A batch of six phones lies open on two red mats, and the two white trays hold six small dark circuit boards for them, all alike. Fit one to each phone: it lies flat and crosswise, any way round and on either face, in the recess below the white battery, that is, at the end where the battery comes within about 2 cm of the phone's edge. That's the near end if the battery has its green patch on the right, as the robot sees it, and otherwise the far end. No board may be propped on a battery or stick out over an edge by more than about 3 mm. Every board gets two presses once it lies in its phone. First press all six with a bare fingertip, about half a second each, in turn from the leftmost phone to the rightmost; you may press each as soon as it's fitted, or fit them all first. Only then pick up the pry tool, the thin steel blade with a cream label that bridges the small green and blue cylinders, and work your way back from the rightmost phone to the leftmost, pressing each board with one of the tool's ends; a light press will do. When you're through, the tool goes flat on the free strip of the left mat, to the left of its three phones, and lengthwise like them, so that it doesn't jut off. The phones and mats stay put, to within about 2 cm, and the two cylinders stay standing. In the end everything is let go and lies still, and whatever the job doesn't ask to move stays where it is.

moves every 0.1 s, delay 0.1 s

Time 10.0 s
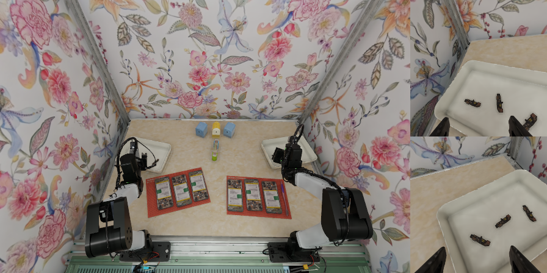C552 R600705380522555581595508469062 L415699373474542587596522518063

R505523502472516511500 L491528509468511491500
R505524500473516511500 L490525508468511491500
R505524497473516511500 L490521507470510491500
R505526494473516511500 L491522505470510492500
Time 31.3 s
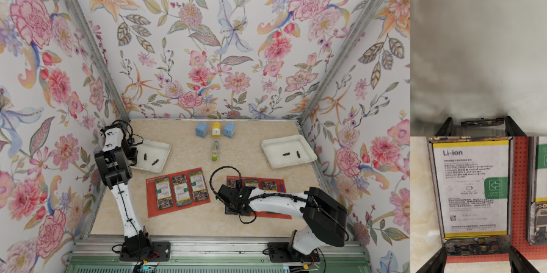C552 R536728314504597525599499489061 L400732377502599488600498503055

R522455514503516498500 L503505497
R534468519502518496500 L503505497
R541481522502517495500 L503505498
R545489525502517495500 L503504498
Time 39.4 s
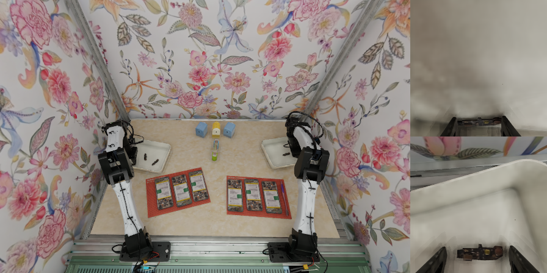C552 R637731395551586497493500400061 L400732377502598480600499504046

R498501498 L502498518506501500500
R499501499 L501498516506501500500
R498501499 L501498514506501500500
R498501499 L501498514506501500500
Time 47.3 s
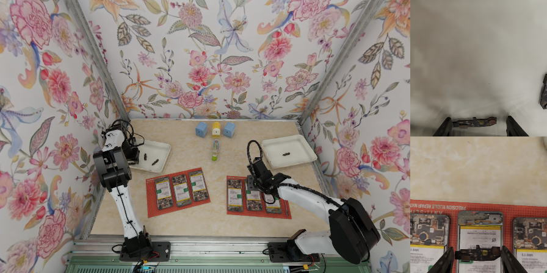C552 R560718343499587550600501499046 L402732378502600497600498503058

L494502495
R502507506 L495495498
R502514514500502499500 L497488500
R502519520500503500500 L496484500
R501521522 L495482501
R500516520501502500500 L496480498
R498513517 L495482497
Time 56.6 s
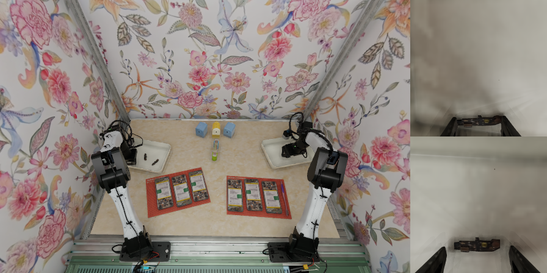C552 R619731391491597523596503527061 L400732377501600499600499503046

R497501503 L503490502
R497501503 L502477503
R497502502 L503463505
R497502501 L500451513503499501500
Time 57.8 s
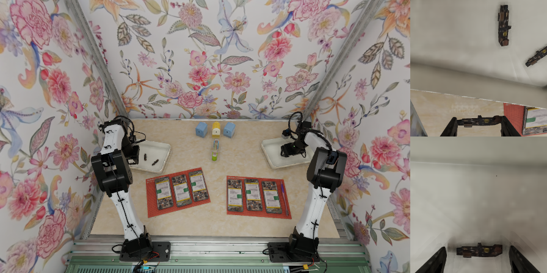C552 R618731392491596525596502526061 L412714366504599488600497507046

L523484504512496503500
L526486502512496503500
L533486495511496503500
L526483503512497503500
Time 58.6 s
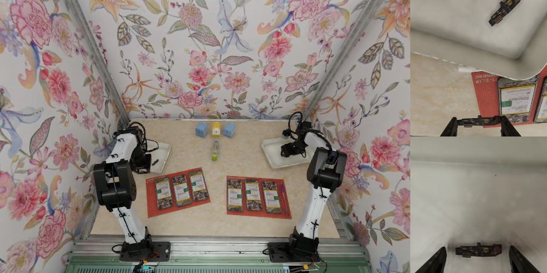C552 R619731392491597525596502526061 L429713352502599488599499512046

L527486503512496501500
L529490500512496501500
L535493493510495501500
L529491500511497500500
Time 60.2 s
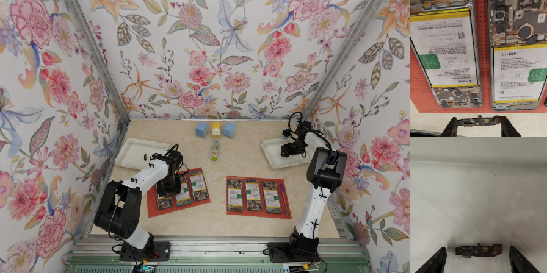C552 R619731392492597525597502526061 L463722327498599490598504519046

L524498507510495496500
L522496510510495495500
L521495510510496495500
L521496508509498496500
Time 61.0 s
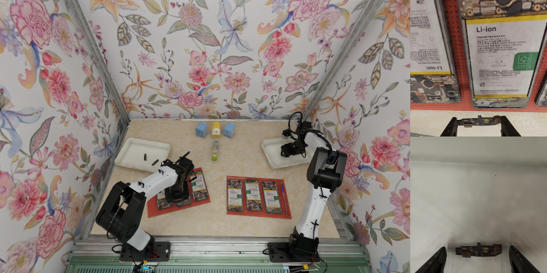C552 R619731392492597525597502526061 L471725322497600492597505523046

L518494509508499495500
L516493512508499495500
L514493512508499495500
L512493512508499495500
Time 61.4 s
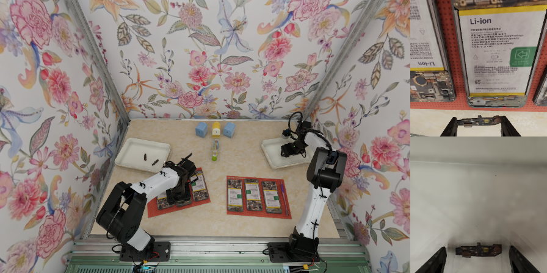C552 R619731392492597525597502526061 L472726321497600492597505524046

L512493512508500495500
L512492512508500495500
L512491513508500495500
L511492512507500496500
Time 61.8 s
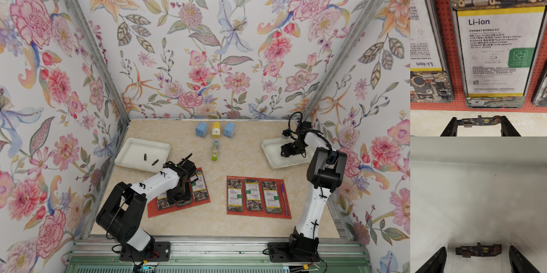C552 R619731392492597525597502526061 L473726322498600494597503524046

L508494509505500497500
L505496507503500498500
L503496505
L502497504
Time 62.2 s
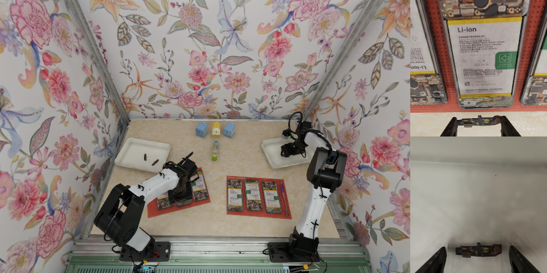C552 R619731392492597525597502526061 L475725323501600498597500524046

L501498502
hold
hold
hold
R500500500499500500478 L502506498499499501500
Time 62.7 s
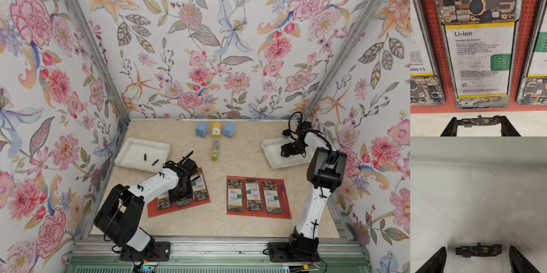C552 R619731392492597525596502526061 L475724324501600499597499524046

R500500500499500500478 L505512496499497501500
R499500500499500500488 L506517495499497501500
R499500500500500500494 L504522494499497501500
R499500500500500500494 L499525493497497502500
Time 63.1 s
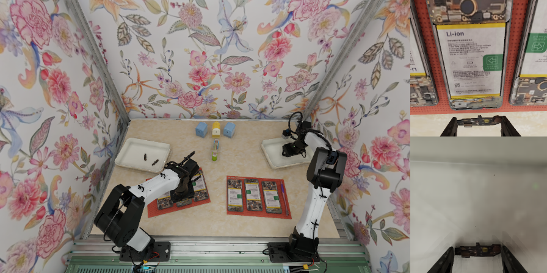C552 R619732392492597525597501526046 L478724325503600501597497526046

R499500499499500500495 L497525493497498503500
R499500500500500500505 L497519494497499502500
L497515494497500502500
R499488500 L496512493497500502500
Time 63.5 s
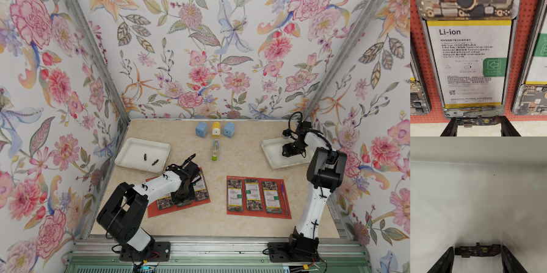C552 R619732392492597525597501526046 L478728325503600502596496528046

R499477500 L495512493496500503500
R499462500500502500500 L495512492496500503500
R500449504502503500500 L495512491496500503500
R500444504503504499500 L495510492496500503500
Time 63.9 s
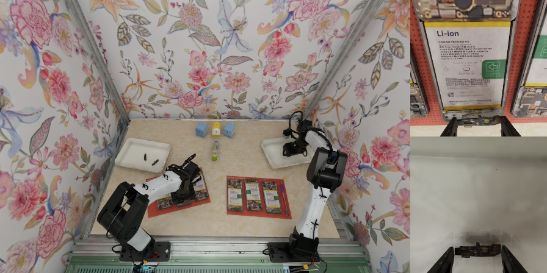C552 R619728391491597521597503525046 L478729324503600501596497528046

R495446492503504499500 L497506495
R489450479503505499500 L499502498
R486450473504505499500
R484453470506505498500
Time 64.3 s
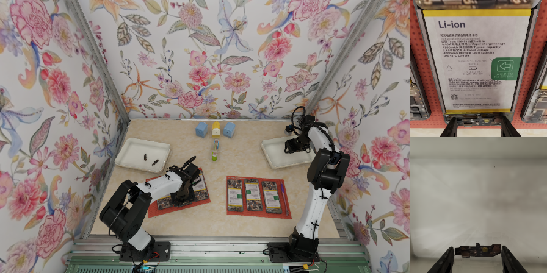C552 R617719387491598518597505522046 L477731323501600499596499528046

R484461469508505497500
R484472466508505497500
R484477469509505497500
R485477474510506497500
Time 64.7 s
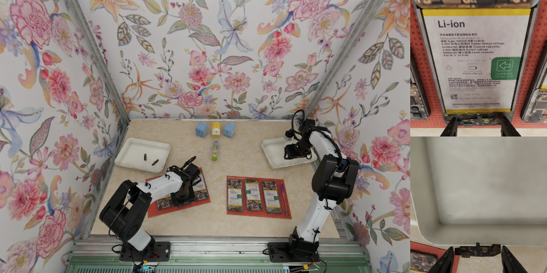C552 R610714373492598515598505518046 L477731323501600499596499528046

R485476476511506497500
R485476475512506497500
R485478474512506497500
R485479473511506497500
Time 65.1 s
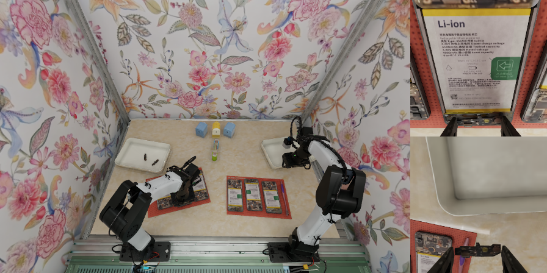C552 R604713360493599516599505514046 L477731323501600499596499528046

R485482474511506498500
R485486473510506498500
R485489472510506498500
R485493473510506498500
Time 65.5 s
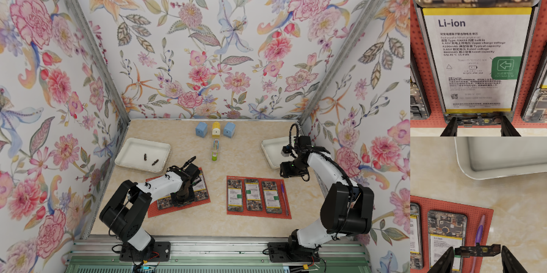C552 R598712347494598517599504510046 L477731323501600498596499528046

R485497473510507498500
R486499474510507498500
R486502475510507499500
R487504476510508499500
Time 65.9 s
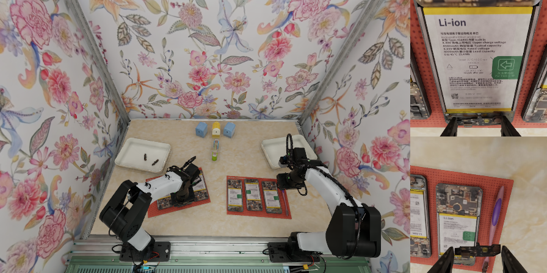C552 R591715333496598517600503507046 L477731323501600498596500528046

R487506477510508499500
R486506478510508499500
R488504482510508499500
R490502486510508500500
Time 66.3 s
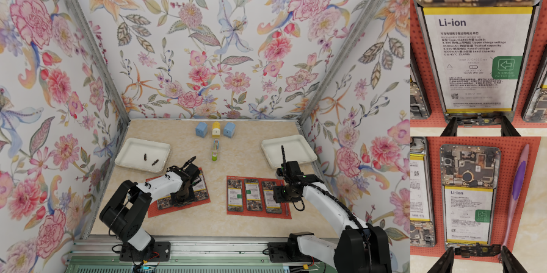C552 R586720321498598517600501504046 L477731323501600498596500528046

R493501491510507500500
R496499497509506500500
R496499500509505500500
R497498501508505500500
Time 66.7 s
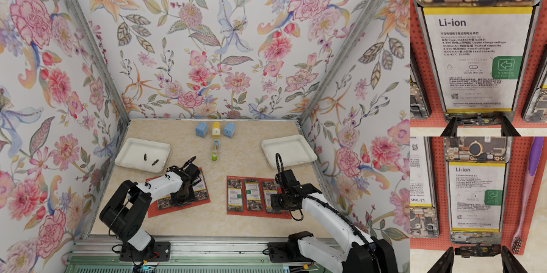C552 R583722315499598519600501500046 L477731323501600498596500528046

R497498500508504500500
R497497501509504501500
R497498501508503501500
R497498501508503500500
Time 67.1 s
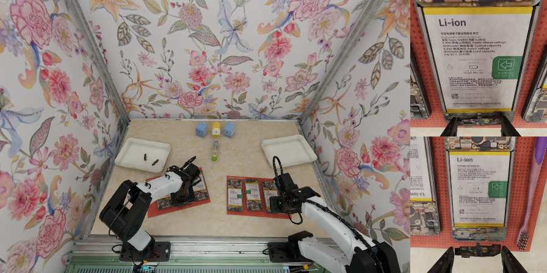C552 R582723312500598519600500498046 L477731323501600498596500528046

R497498501507503500500
R498497502507503500500
R500496505507503501500
R501496506507502501500
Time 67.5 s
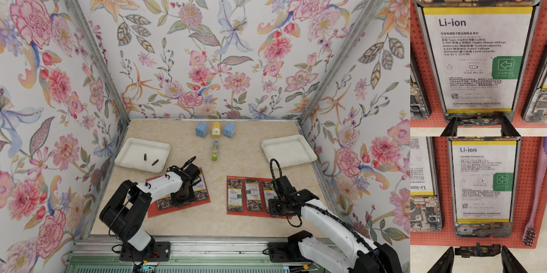C552 R580724310500598520600500497046 L477731323501600498596500528046

R502496506507502500500
R502495506507502500500
R501495507507502501500
R500495507506501501500
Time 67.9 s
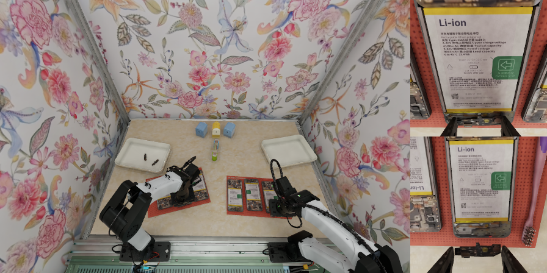C552 R581724310501598521600500496046 L477731323501600498596500528046

R500498506504500500500
R500499505
R500499503
R499499502
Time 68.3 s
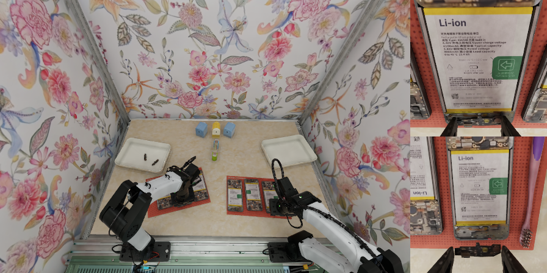C552 R581723312501597525600500495046 L477731323501600498596500528046

hold
hold
hold
hold
R502506499 L500500501500500500514
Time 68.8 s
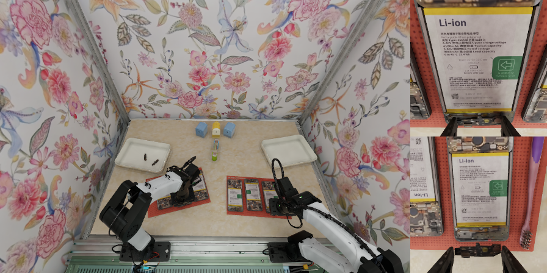C552 R581723312501597526600500495046 L477731323501600498596500528046

R504512499500501501500 L500500501500500500511
R505517498 L500500501500500500507
R503516500
R500513503
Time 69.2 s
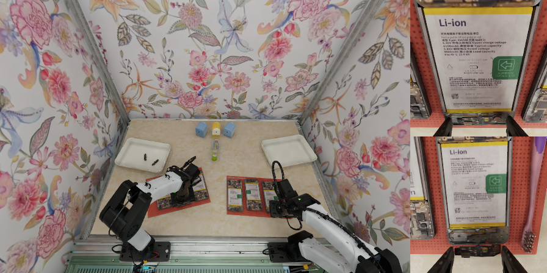C552 R582727311502597525600500494046 L477731323501600498596500528057

R499510504
R499507503
R499504502
R498502502 L500488500501497500506
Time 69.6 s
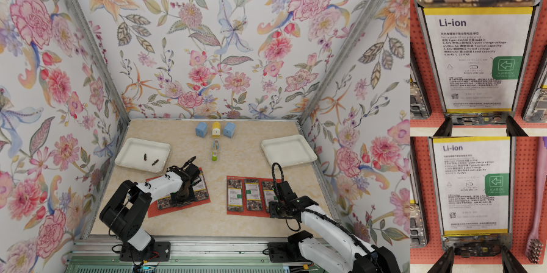C552 R582730311501596526600500494046 L477731323501600498596500528057

R499502501 L500476501501495501506
R499502499 L497462506502489501500
L494453512504484502500
L491459510503484502500
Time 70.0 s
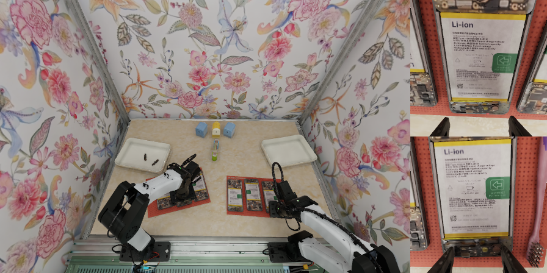C552 R582730312501596527600501494046 L477725324500600499595501533062

L480472514501482503500
L471483520500480504500
L472488521501482504500
L474493526502482504500
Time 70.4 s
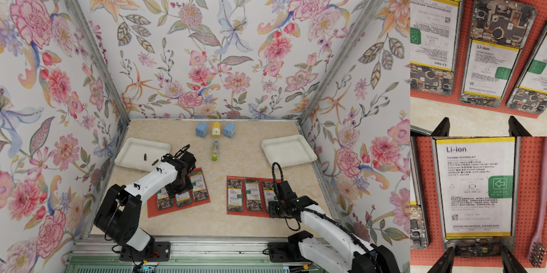C552 R582730312500597526600501495046 L471716330498600501587501549062

L474498528501482504500
L476500527501484504500
L473500530502483504500
L473499531502483504500
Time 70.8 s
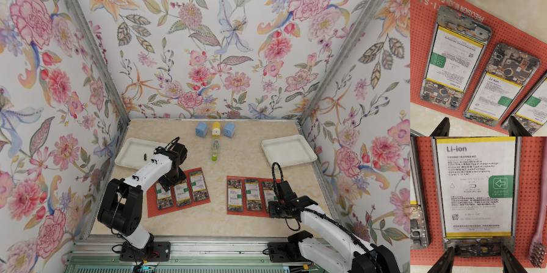C552 R582730311500597526600501495046 L463716339494600502577504564062

L475498529502484503500
L474499531502483503500
L473499531502482504500
L475499528502483504500
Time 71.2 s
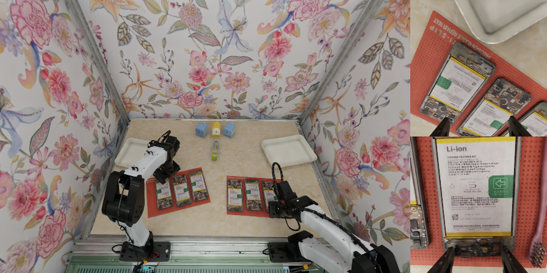C552 R582730311500597526600501495046 L455716348491600502564504576062

L473500529502482504500
L472500529502482504500
L474500527501483504500
L472500528501482504500
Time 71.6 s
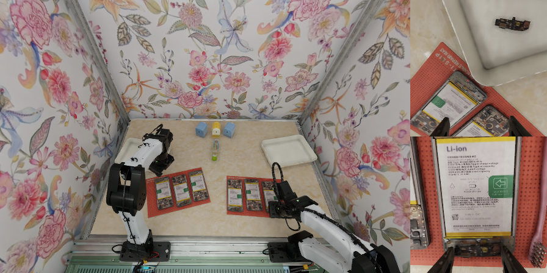C552 R582730311500597526600501495046 L447716358487599503549504587062

L472500528501481504500
L474500526501483504500
L472501526501482504500
L471501526500481504500
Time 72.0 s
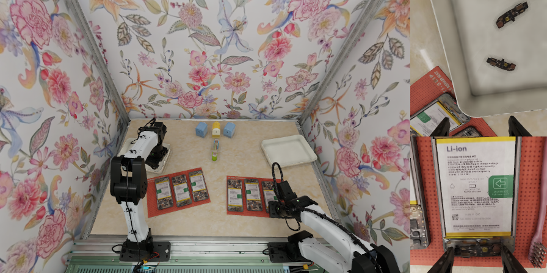C552 R582730311500597526600501495046 L438716368484599503533503594062

L473501524500482503500
L471502525500481504500
L471502523499481504500
L474502522499483504500
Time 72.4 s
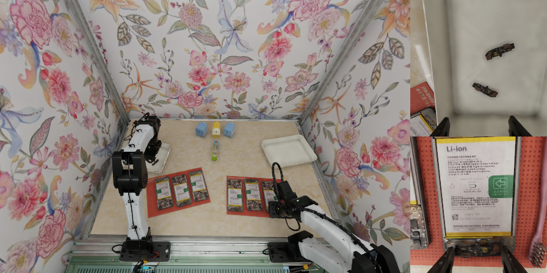C552 R582730311500597526600501495046 L430715378481598502516501599062

L475509518499482504500
L478514513498483503500
L480516512498484503500
L483515510498486503500
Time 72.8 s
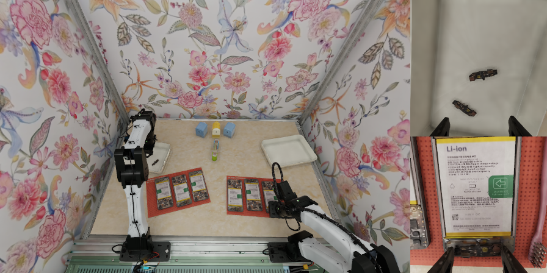C552 R582730311500597526600501495046 L423717386478598500500499600062

L487515504498489502500
L492515499498492502500
L495514497498494502500
L495515498498495502500
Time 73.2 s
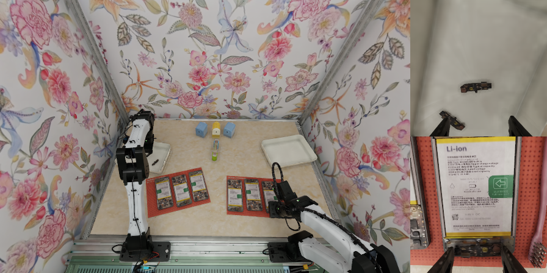C552 R582730311500597526600501495046 L420720389477597498490499599062

L495518499498495501500
L495520499498496501500
L495520499498496501500
L495518499499496501500
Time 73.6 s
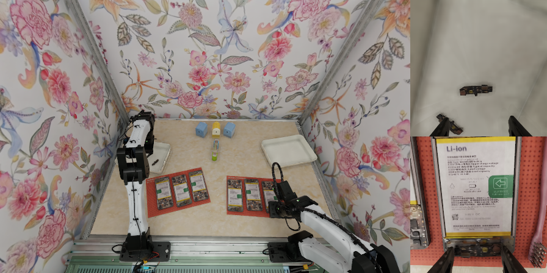C552 R582730311500597526600501495046 L419723389476597497487500599062

L496514499499497501500
L496512499
L496510499
L496510499
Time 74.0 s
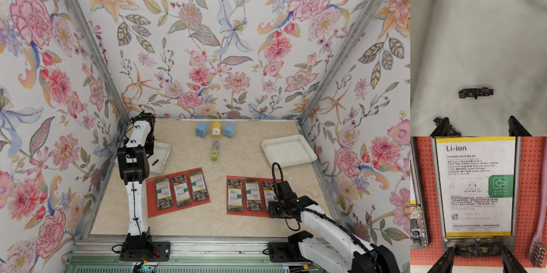C552 R582730311500597526600501495046 L419724389476597497485499599062

L496510499
L496509498
L497507498
L499503499
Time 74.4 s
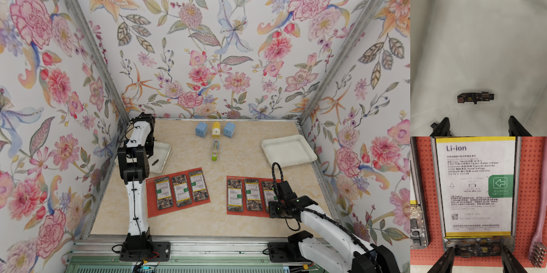C552 R582730311500597526600501495046 L418726389476597496484500599062

hold
hold
hold
R500500500500500500514 L497505498500499500500
R500500500500500500511 L492511496500498500500
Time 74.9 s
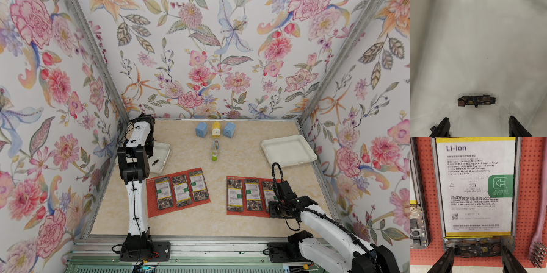C552 R582730311500597526600501495050 L418727388475597495484500599062

R500500501500500500506 L492515496
L493513499502497500500
L496505504503498500500
L499503504
